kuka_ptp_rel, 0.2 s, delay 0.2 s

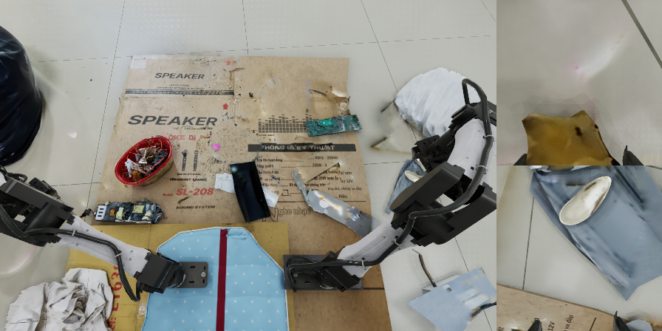R joints -43 117 104 -71 5 30, 298 -511 146, 3 -12 -99, -95 -30 1, 45. L joints 64 145 124 -69 0 9, 213 659 34, 0 1 -100, 82 -57 -1, 59. Camera -1 -2 834, 40 1 -92, 0 -100 -1

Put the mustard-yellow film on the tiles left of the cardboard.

R: GRIP(45.4)
L: PTP_REL {A1 -0.04, A2 -0.26, A3 -0.32, A4 0.38, A5 -0.09, A6 -0.05}
L: GRIP(53.2)
